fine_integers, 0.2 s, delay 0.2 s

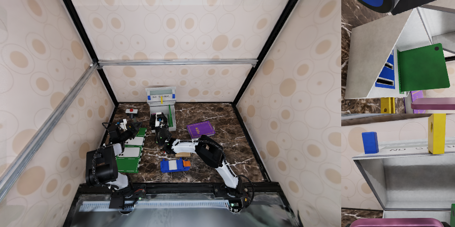R 397 143 244, 97 19 16, 20 -98 -8, 71. L 372 279 144, 76 -60 -25, -2 -40 91, 94. Camera -130 60 887, 64 -1 -76, -1 -100 0
39702,14271,24438,-19060,-1096,-22272,7110,37201,27862,14364,18340,5394,8639,9417

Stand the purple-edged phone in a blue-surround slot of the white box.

46941,14722,21676,-20300,-1426,-22671,6032,37203,27862,14367,18316,5414,8638,9414
